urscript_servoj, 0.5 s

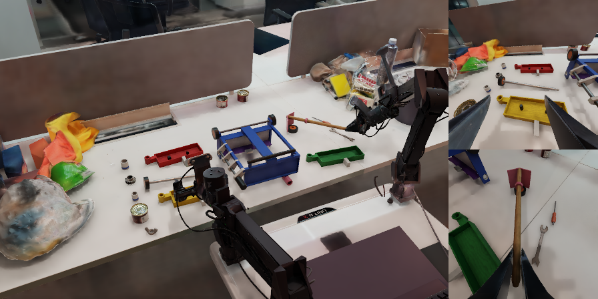R joints -24 81 41 -24 -41 -55, 315 -324 74, 56 45 -70, 64 -77 1, 12. L joints 8 2 0 -10 0 4, 239 338 120, 96 13 -24, 12 -99 -6, 88. Camera -663 619 930, 73 -32 -60, -40 -92 0
servoj([-0.4164, 1.4087, 0.7235, -0.4174, -0.7175, -0.9636]) # right
rq_move(221) # right
servoj([0.1436, 0.0390, 0.0051, -0.1672, 0.0033, 0.0734]) # left
rq_move(0) # left

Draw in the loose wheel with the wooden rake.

servoj([-0.5573, 1.1527, 0.5230, -0.5189, -0.7422, -0.9803]) # right
rq_move(255) # right
